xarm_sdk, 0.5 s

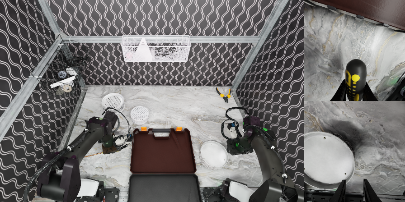R 189 -356 109, 16 2 -99, 9 -100 0, 30. L 204 253 81, -3 -4 -100, -96 -27 4, 27. Camera -123 48 879, 64 0 -77, 0 -100 0
right.set_servo_cartesian([189.5, -356.0, 109.0, -179.9, -9.1, 5.0])
right.set_gripper_position(269)
left.set_servo_cartesian([203.6, 253.0, 80.9, 177.8, -1.5, -74.0])
left.set_gripper_position(238)

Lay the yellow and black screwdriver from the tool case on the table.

right.set_servo_cartesian([189.3, -356.0, 109.0, -179.9, -9.0, 5.0])
right.set_gripper_position(267)
left.set_servo_cartesian([208.0, 271.5, 77.2, 179.8, -4.6, -79.6])
left.set_gripper_position(63)
